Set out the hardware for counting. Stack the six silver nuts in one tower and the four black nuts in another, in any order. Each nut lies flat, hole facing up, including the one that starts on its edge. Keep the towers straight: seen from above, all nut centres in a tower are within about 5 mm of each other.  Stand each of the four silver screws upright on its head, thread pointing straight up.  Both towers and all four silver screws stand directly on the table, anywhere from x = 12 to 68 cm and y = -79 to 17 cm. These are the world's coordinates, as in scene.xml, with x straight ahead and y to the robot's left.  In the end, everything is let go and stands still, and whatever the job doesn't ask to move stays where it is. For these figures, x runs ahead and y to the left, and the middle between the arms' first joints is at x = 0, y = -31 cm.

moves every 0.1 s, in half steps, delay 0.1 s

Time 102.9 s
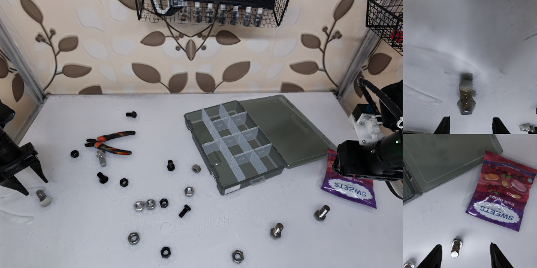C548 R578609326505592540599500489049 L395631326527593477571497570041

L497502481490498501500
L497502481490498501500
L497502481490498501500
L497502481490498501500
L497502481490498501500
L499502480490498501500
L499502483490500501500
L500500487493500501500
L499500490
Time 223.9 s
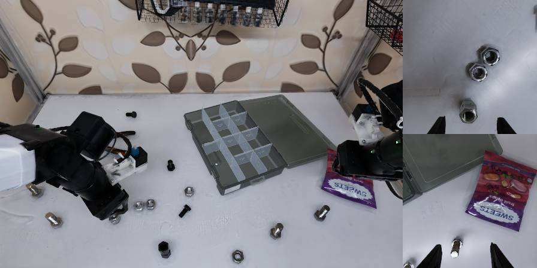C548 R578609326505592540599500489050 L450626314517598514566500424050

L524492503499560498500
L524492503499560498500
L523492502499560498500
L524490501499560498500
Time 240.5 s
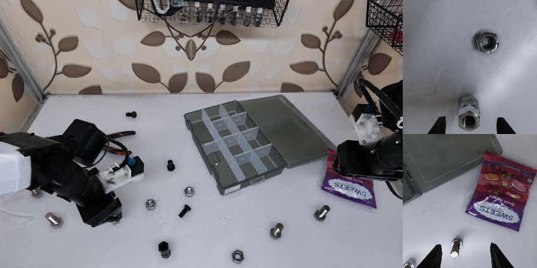C548 R578609326505592540599500489050 L448628313518597513561499421050

L545480517498464501500
L537498519496462501500
L535500523498464501500
L540498529501466502500
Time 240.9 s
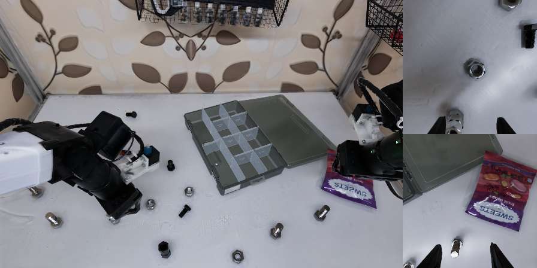C548 R578609326505592540599500489050 L457626315516598514571499430050

L536502527504474499500
L528504526506478498500
L519504526506482498500
L518504524506484498500
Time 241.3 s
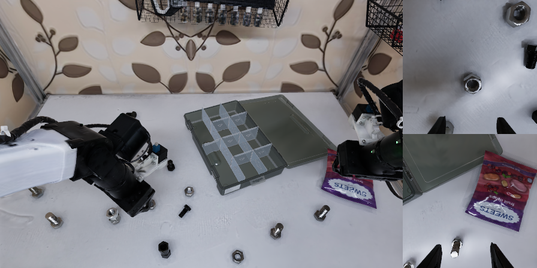C548 R578609326505592540599500489050 L462629316513598514578498438050

L518500521506488498500
L515500521506490498500
L514502520506494498500
L511506519507494499500
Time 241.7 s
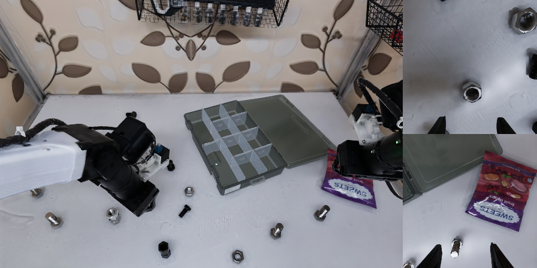C548 R578609326505592540599500489050 L463631317513598515581498441050

L509504516507496499500
L508500512506496498500
L504498507
L503500503
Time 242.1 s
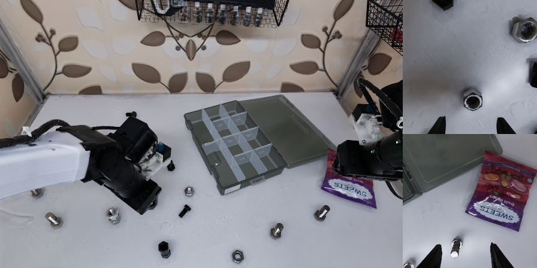C548 R578609326505592540599500489050 L464632319514598517581499442050

hold
hold
L505512503501494502500
L508522504501492502500
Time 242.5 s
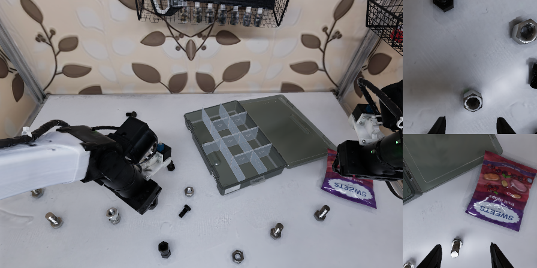C548 R578609326505592540599500489050 L464632319514598517581499442050

L507522502501494502500
L504524502
L502520506
L504522507
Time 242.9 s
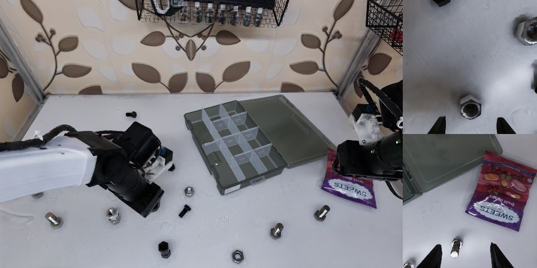C548 R578609326505592540599500489050 L465635319513598517582499443050

L502522506
L502518506
L504516505
L502516506
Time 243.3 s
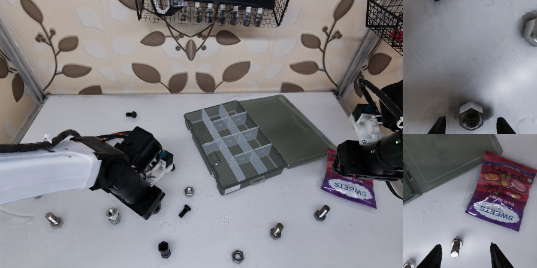C548 R578609326505592540599500489050 L465638319513598517582499443050

L501516504
L500510503
L501504502
hold
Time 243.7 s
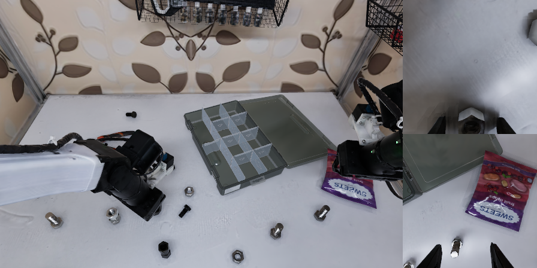C548 R578609326505592540599500489050 L465640319513598517582499443050

hold
hold
hold
L500502500500498500461
L498502501500498500460
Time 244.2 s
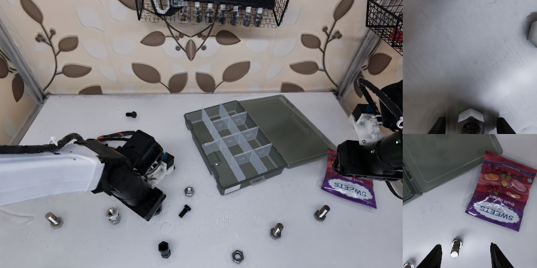C548 R578609326505592540599500489050 L465640319513598518583499444041

L498502501500498500479
L498500501500498500489
L498502501500498500489
L498500501500500500489
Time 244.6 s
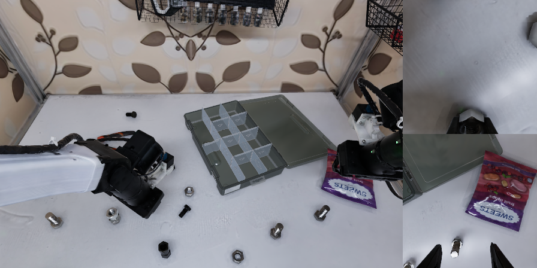C548 R578609326505592540599500489050 L465640319513597518583499444023

L498480501
L498460501
L478426490
L458392481
L441386474
